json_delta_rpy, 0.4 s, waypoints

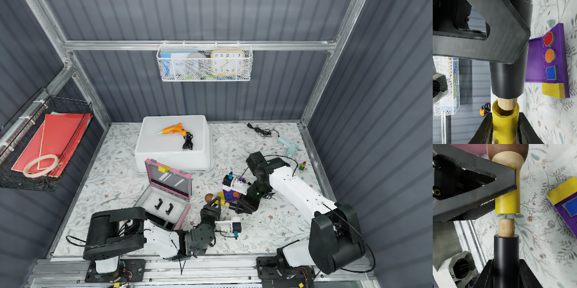R 175 -146 121, -18 49 -85, 84 -37 -39, 24. L 204 -66 115, 92 -37 -14, -15 -1 -99, 23. Camera -133 -60 867, 64 0 -77, -2 -100 -1

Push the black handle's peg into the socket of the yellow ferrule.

{"right": {"position": {"x": 6.5, "y": 10.9, "z": 3.3}, "rotation": {"roll": 0.6, "pitch": -0.2, "yaw": -0.5}, "grip": 0.00}, "left": {"position": {"x": -0.2, "y": -0.3, "z": -0.5}, "rotation": {"roll": 0.1, "pitch": 0.1, "yaw": -0.2}, "grip": 0.00}}
